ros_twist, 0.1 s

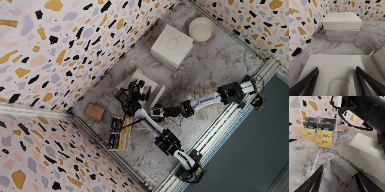R 385 211 62, 70 64 -32, 68 -74 1, 69. L 522 94 101, 14 -89 -43, -99 -15 -1, 90. Camera 367 282 1164, 10 -13 -99, -79 -62 0

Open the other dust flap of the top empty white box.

right_twist: {linear: {x: -0.027, y: -0.008, z: 0.003}, angular: {x: 0.00, y: 0.00, z: 0.00}}
right_gripper: {position: 0.070}
left_twist: {linear: {x: 0.003, y: -0.004, z: 0.000}, angular: {x: 0.00, y: 0.00, z: 0.00}}
left_gripper: {position: 0.090}
